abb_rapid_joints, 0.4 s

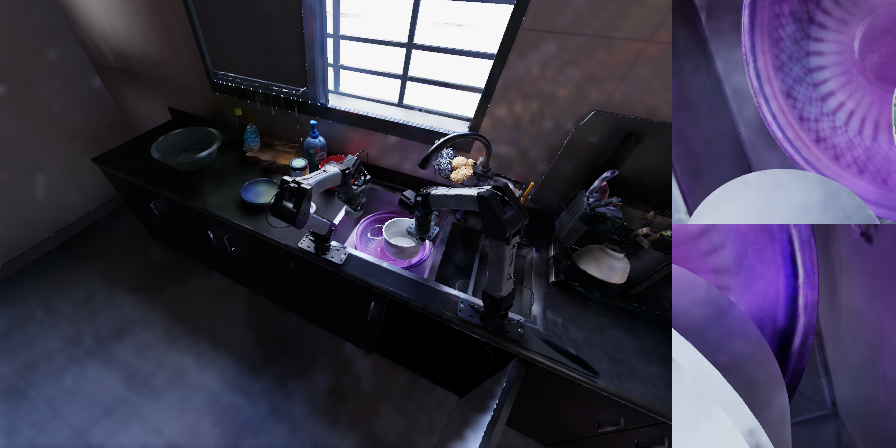R joints 61 111 76 -58 12 74, 193 -26 234, 16 -13 -98, -21 -97 10, 7. L joints -5 52 36 -50 7 14, 204 272 292, 39 -15 -91, -35 -94 0, 66. Camera -573 -56 1068, 61 33 -73, 47 -88 -1
T_ROB_R: MoveAbsJ [61.5,111.1,76.4,-57.7,11.6,73.6], vmax, fine, tool0;
T_ROB_R: g_MoveTo 7.2;
T_ROB_L: MoveAbsJ [-4.7,52.3,35.6,-49.8,6.7,14.1], vmax, fine, tool0;
T_ROB_L: g_MoveTo 66.4;

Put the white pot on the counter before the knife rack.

T_ROB_R: MoveAbsJ [59.3,88.5,64.8,-61.2,10.2,60.7], vmax, fine, tool0;
T_ROB_R: g_MoveTo 0.2;
T_ROB_L: g_MoveTo 60.0;
